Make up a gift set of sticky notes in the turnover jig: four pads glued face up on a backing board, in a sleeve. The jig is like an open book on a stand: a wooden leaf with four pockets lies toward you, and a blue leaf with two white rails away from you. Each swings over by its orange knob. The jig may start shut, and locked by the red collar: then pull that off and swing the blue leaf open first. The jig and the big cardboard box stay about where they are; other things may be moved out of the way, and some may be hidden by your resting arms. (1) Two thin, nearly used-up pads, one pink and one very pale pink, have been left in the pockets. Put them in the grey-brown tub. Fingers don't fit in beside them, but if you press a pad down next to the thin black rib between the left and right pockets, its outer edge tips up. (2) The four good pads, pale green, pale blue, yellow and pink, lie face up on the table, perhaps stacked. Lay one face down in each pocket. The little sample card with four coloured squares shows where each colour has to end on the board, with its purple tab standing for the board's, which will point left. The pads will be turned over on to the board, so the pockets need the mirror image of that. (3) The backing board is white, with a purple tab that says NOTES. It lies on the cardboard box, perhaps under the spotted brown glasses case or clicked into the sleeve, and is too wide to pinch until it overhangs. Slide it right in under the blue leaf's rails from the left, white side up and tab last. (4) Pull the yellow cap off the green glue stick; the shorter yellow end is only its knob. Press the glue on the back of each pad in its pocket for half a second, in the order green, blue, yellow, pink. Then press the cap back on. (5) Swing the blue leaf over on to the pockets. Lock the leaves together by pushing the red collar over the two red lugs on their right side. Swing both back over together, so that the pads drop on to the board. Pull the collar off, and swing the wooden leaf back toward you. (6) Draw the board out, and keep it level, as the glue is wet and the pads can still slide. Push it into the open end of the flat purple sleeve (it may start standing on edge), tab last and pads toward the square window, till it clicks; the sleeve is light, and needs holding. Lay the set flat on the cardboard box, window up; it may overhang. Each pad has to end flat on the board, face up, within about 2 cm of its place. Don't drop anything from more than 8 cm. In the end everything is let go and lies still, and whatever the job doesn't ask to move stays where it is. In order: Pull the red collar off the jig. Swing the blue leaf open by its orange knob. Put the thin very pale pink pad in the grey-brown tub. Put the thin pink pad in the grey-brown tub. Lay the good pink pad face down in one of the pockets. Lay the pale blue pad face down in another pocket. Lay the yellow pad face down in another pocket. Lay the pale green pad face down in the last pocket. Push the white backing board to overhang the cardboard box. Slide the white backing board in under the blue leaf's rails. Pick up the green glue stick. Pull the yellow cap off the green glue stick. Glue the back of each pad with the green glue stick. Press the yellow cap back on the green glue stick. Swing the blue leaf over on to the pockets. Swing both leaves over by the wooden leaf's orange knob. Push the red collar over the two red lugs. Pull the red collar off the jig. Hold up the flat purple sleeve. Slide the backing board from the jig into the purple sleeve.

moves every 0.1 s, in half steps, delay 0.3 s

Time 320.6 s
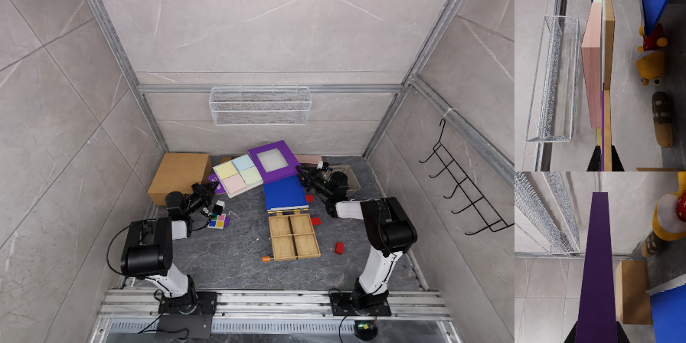C550 R542673398429498570499600502023 L459675381568500574499600501004

R477504501497480497490 L507508495
R477508501496480499490 L507508495
R477508499496480499490 L507508495
R480510496496482499490 L507508495
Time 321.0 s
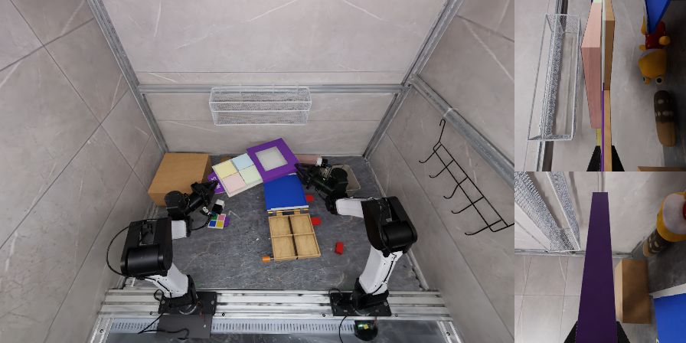C550 R541671400427499568502600503023 L458674382567500574499600501004

R481510494496484499490 L507508495
R482510490494488500490 L507508495
R485512490494488500490 L507508495
R484512488494488500490 L507508495
